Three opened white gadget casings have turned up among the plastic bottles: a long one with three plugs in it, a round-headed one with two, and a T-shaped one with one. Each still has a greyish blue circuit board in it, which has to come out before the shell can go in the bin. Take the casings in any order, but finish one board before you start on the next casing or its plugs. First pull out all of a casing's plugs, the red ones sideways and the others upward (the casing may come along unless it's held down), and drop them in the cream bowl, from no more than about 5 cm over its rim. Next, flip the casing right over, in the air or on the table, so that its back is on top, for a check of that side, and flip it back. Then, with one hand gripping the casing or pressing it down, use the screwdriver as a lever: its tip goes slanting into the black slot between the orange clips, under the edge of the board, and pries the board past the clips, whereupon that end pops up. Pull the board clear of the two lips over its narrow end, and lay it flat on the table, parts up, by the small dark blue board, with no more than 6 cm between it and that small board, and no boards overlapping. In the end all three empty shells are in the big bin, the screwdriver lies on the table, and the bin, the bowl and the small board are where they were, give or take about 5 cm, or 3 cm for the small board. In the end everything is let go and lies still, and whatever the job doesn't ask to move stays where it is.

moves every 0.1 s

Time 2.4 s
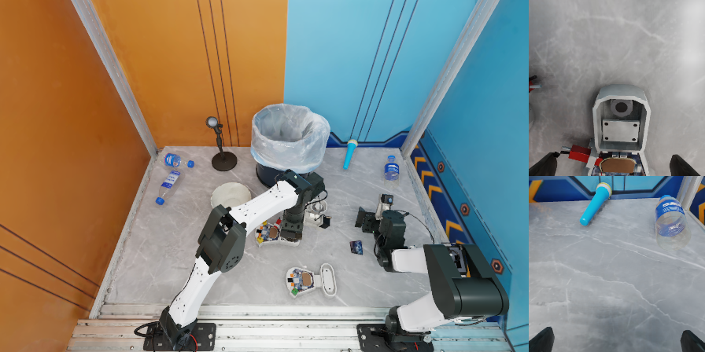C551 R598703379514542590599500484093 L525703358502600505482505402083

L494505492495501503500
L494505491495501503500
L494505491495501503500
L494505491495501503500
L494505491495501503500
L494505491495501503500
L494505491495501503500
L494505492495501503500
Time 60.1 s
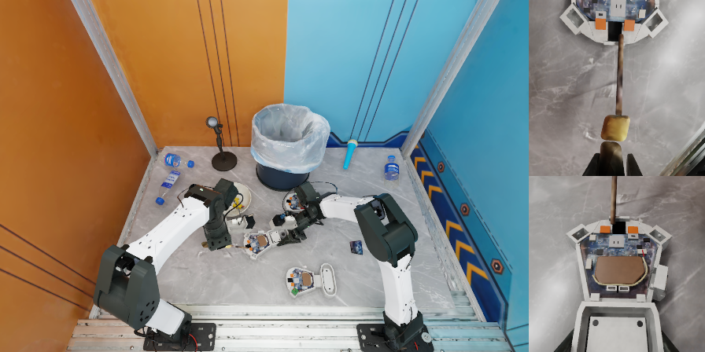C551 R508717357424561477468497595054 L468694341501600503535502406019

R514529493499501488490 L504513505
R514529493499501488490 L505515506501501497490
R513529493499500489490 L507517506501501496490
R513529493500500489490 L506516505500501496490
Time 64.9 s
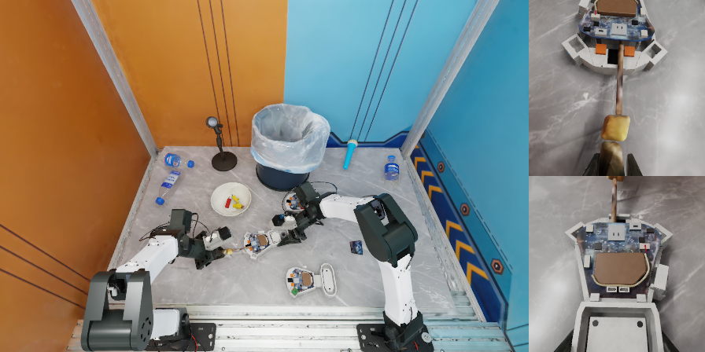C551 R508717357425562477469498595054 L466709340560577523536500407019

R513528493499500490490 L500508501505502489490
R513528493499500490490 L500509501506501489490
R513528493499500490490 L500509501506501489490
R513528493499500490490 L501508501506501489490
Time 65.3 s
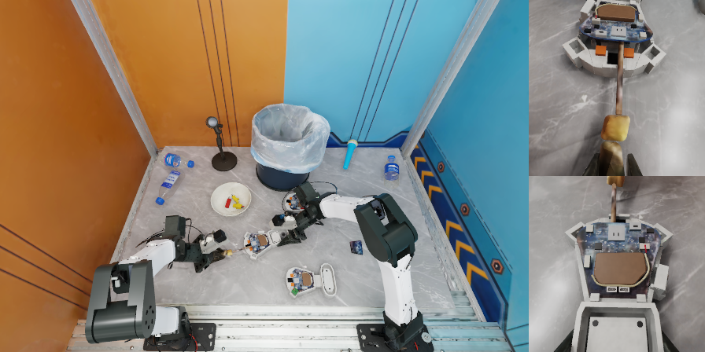C551 R508717357425562477469498595054 L466712340569568526536498407019

R513528493499500490490 L501508501506501490490
R513528493499500490490 L500507501506501492490
R513528493499500490490 L500505501505501494490
R513528493499500490490 L500503501504501496490
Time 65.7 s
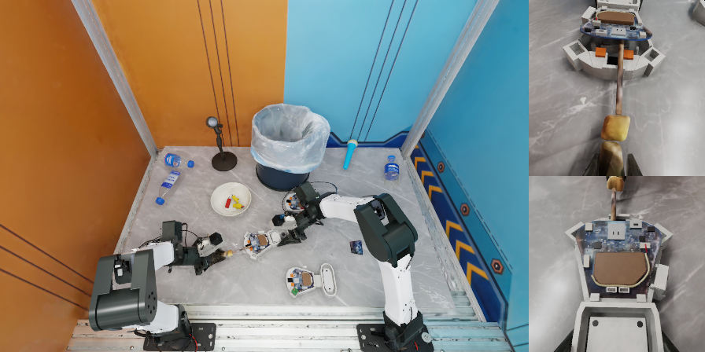C551 R508717357425562477469498595054 L466714340575560528536498407019

R513528493499500490490 L500502501503501498490
R513528493499500490490
R513528493499500490490 L500502501
R513528493499501490490 L500502501
R513527493499501490490 L500502501
R513528493498501489490 L500502501
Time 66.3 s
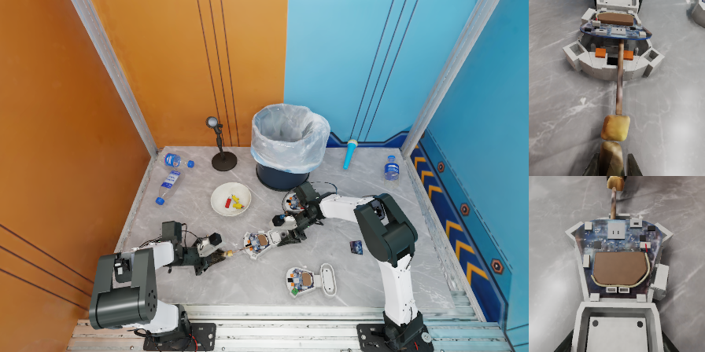C551 R508717357425562477468497595054 L466714340575560528536498407019

R513527493498501489490 L500502501
R513527493498501489490 L500502501
R513527493499501490490 L500502501
R513527494499501490490 L500502499501501500490
R513527493499501490490 L501501497500501500490
R513527492498501490490 L499500492499502500490
R513527492498501490490 L498498487498504500490
R511523492498500491490 L490494481497505499490
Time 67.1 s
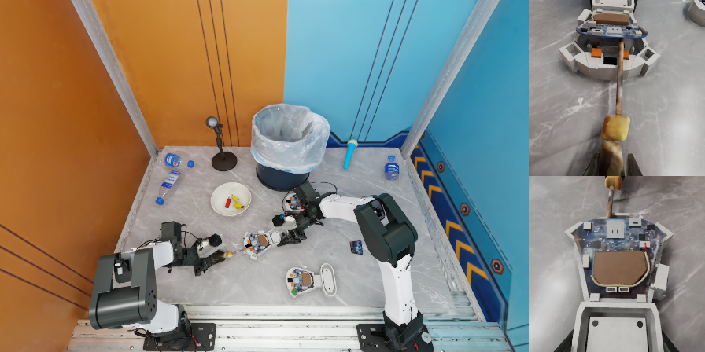C551 R508717357425562477468497595054 L466714340576559527534500406019

R509519493497500493490 L483491476496504499490
R506512494498500495490 L477483481496502498490
R503504496498500498490 L476475486497500497490
R501500498499500499490 L474468502498493500490
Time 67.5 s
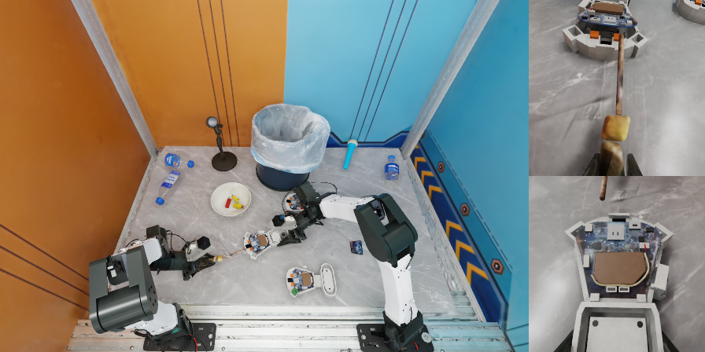C551 R508717357425562477468497595054 L458711335576560525535495406019

R500497499499500500490 L474465513498486502490
R501497498499500499529 L473471526501476505490
R502498497499500499529 L468479536504467508490
R503492494497500498525 L474499531505471507490
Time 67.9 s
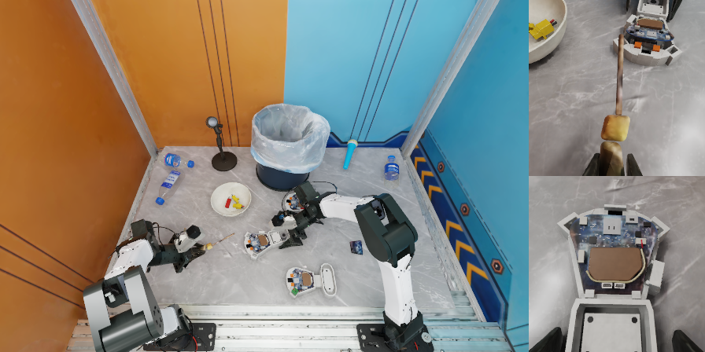C551 R509718359427565480469495595081 L451702341567562540551501414019

R503484487493499500500 L480517523505478506490
R504470487492500498500 L489529512502488503490
R504456487492501497500 L494531508502495502490
R494452489495503492511 L496523506502498501490
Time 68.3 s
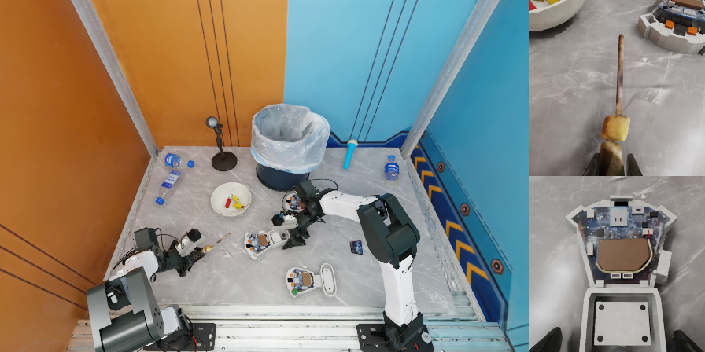C551 R512717358433571478470501595081 L448711342559565549564500423019

R484452490499504487511 L497516504501498501490
R468467486500504483507 L498506503501498501526
R455482480500502482500 L499502501500499500526
R454497477498501489500 L502497495496499499522
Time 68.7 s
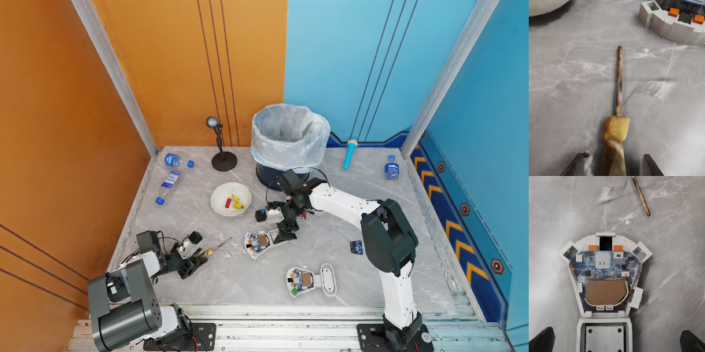C551 R504706359445583487471496596092 L448715342559565548564499423042

R457512480495501496500 L504493490493499497500
R471523481492501499500 L505475489492499497500
R477522486491501503500 L503457492494499498500
R481510489493501505500 L498442502499499500500
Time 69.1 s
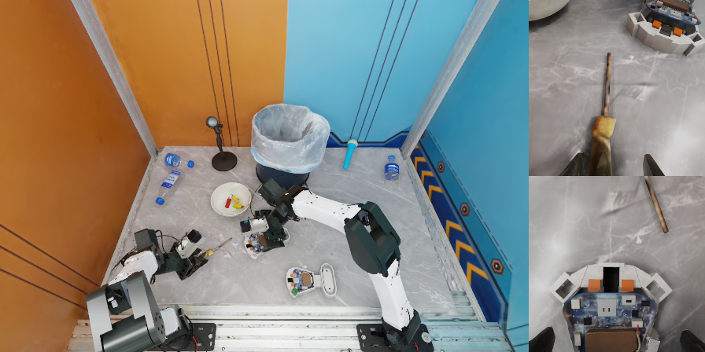C551 R495713355453588488470497595092 L449708340560566545564494423043

R483503489493500507500 L496440505502498501500
R486500487492499506500 L496456506502499501500
R488501485492499506500 L496470507503499502500
R489501485491499505500 L498484505
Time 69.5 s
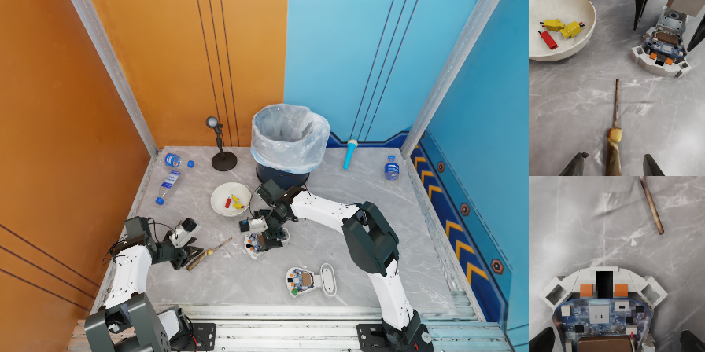C551 R493713355453587489471496596092 L448695342559565548564498423043

R489499485492499506500 L498490504
R490499485491499505500 L497491504
R490499485491499505500 L497491505503499502500
R490500485491499505500 L497491505503499502500
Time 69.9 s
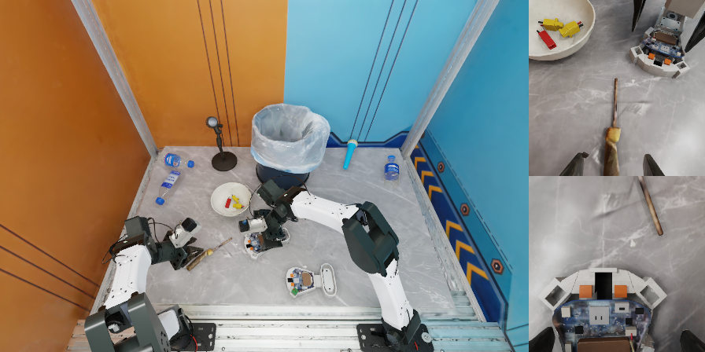C551 R493713355453587489471496596092 L449695341559565547564497423043

R490500485491499505500 L497491505503499502500
R490500485491499505500 L496491505503499502500
R490499485491499505500 L496491505503499502500
R490499485491499505500 L497491506503499502500
R490499486492498505500 L497491506503499502500
R491497487492498506500 L497491506503499502500
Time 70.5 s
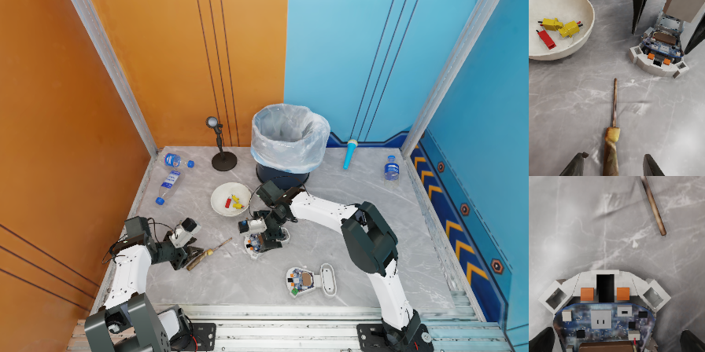C551 R493714355453587488471497596092 L449695341559565547564497423043

R491496488493498506500 L496491506503499502500
R491496487493498506500 L496491506503499502500
R491496487493498506500 L496491506503499502500
R491496487493498506500 L496491506503499502500
R491496487493498506500 L497491506503499502500
R491496487493498506500 L497492505503499502500
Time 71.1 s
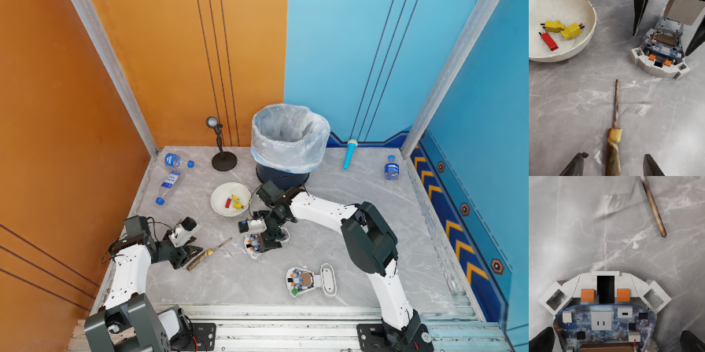C551 R493714354452587488471497596092 L448694342559565548564498423043

R492497488493498505500 L497494504502499502500
R494498490494499504500 L497494504502499501500
R496499493495499503500 L497495504
R498500494496499502500 L497495504
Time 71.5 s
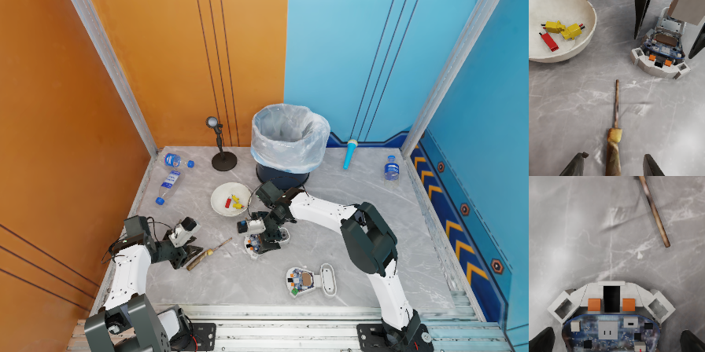C551 R491713353450585485470499596092 L448694342559565548564498423043

R498500495496499502500 L498494504
R498500495496499502500 L498495504
R498500495497499502500 L498494504
R499500496497500502500 L498495504
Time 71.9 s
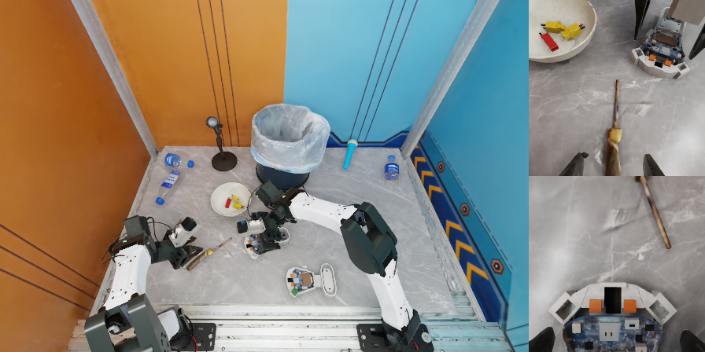C551 R491713353450585485470500595092 L448694342559565548564498423043

R499500496497500502500 L498495504
R499501495497500502500 L498495504
R499501495497500502500 L498494504
R499501494496500501460 L498494504
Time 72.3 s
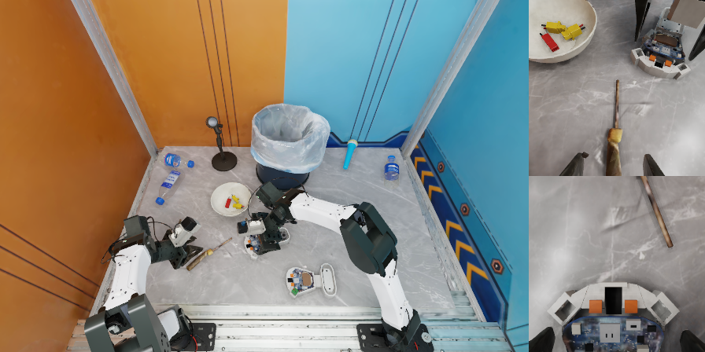C551 R491714352450585485471500596084 L448694342559565548564499423043

R499500493496500501460 L498495504
R499499493497499501460 L499496503
R499500494497499501460 L499497502
R499500494497499501460 L498496503
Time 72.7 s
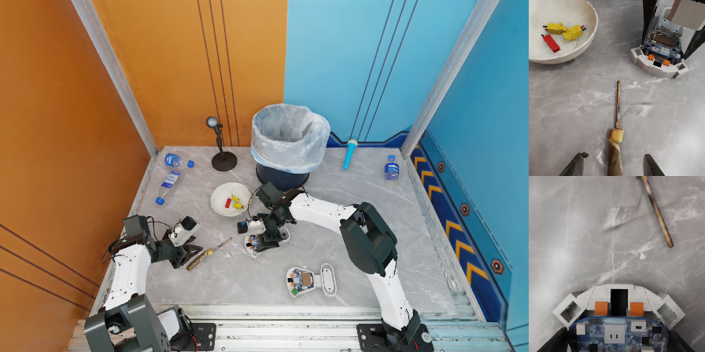C551 R491714352450585484471500596071 L448694342559565548564499423043

R499500494497499501460 L498496503
R499499494497499501490 L498496502
R499499494497499501490 L499497502
R499500494497499501490 L499497502
R499500494497499501490 L499497502
R499500494497499501490 L499497503
R499500494497499501490 L499497503
R499500494497499501490 L498497503
R500500495 L498497503
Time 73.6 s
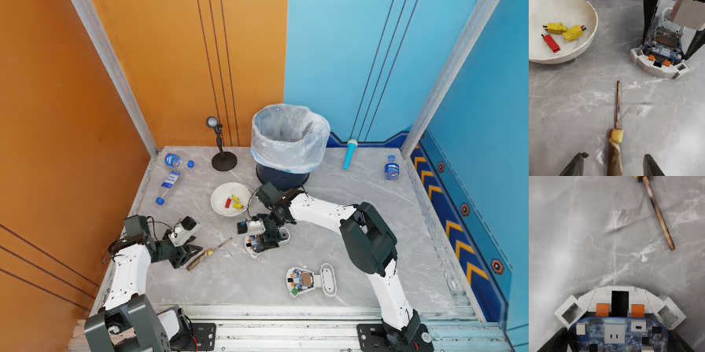C551 R491714352449585483471501596071 L448694342559565548564499423043

R500500496 L498497503
R501501497 L499497502
R501501498 L498497503
R502501498 L499497502
R502501498 L499497502
R502501498 L499497503
R502501498 L498497503
R502501498 L498496503
R502501498 L498496503
R502501498 L499497502
R502501498 L499497502
R502501499 L499497502
R502501498 L498497503
R501501499 L498497503
L498497503
L499497502
L499497502
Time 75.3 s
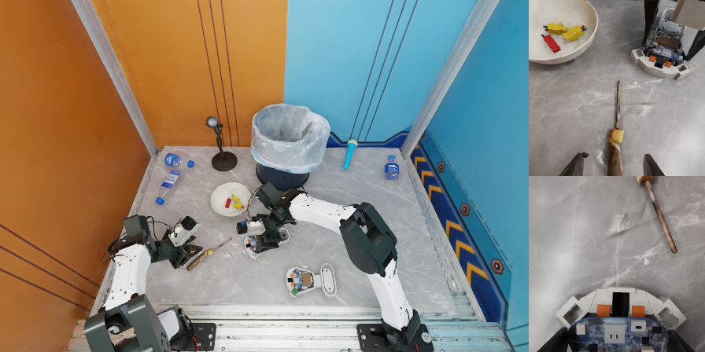C551 R490714351449584482470502595071 L448693342559565548564499423043

L499497502
L499497502
R499500499 L499497502
R498500498499501499490 L499497502
R493498496 L499497502
R488496494 L499498502
R487493491498501498490 L499499501
R488489492498500497490
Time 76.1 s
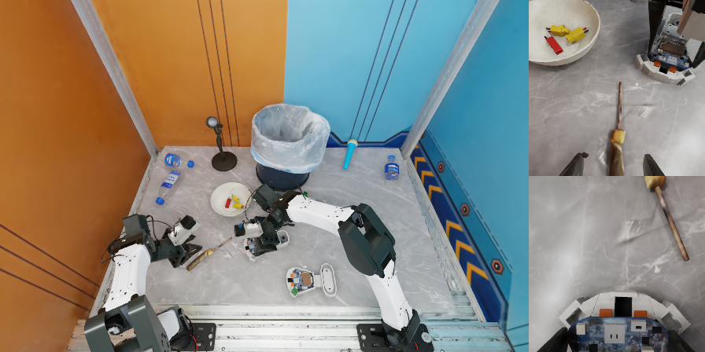C551 R489713347451584479470506595071 L448693343558565549564499424043

R492475497
R495462503500502498490
R498450511503509501490
R499444516506515502490
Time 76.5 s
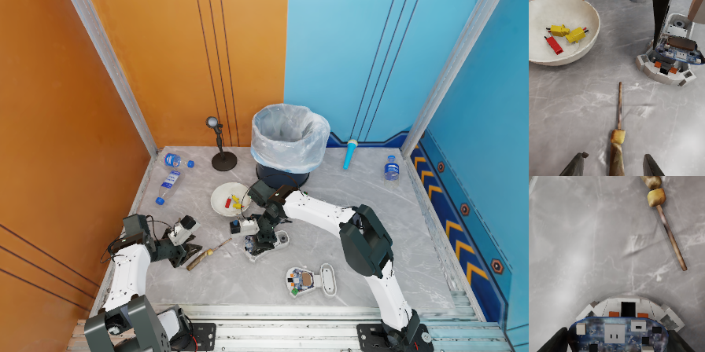C551 R488707346453585477473511596071 L448693343558565549564500424043

R521451515506528501490
R539452516508540501490
R562462509507548498490
R572471511507553497490
